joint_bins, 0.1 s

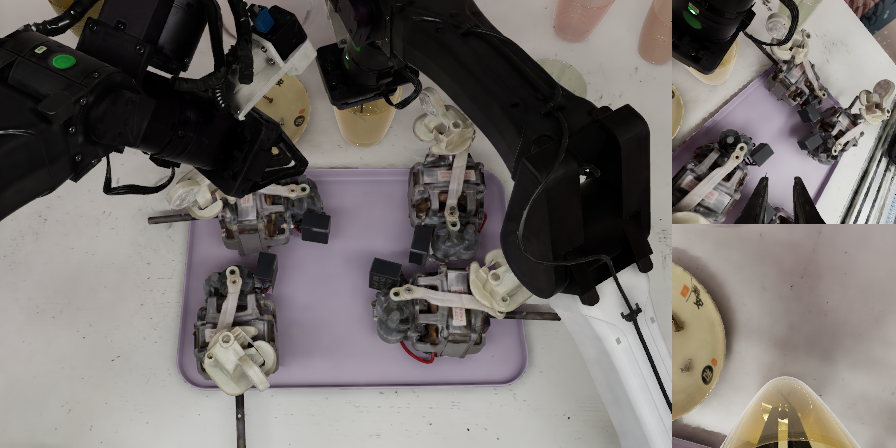R joints 30 149 142 -64 4 10, 507 -31 62, 31 10 -95, 33 -95 1, 5. L joints -28 93 78 -41 29 6, 324 40 197, 19 -64 -74, -71 -62 35, 16. Camera -2 1 728, 44 -1 -90, -1 -100 0

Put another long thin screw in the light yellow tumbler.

128 127 129 126 128 128 56 130 132 134 121 125 119 42
